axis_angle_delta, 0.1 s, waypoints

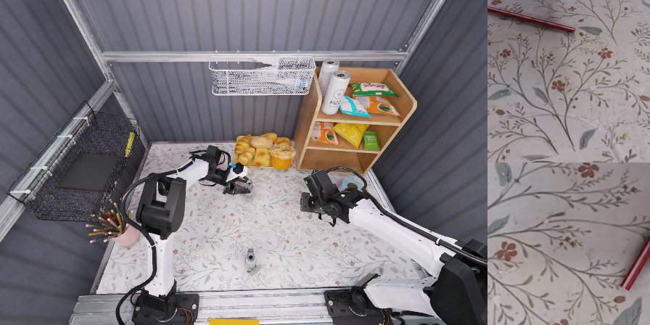R 303 -188 108, 50 1 -87, -11 -99 -8, 35. L 377 35 116, -17 -92 -35, -98 20 -4, 40. Camera -60 57 791, 64 -1 -77, -2 -100 -1

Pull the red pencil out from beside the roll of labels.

right position: -0.9 -3.2 -0.9; rotation: -0.31 0.41 -0.86 12.5; gripper: 3.4
left rotation: 0.49 -0.78 0.39 0.3; gripper: 0.0
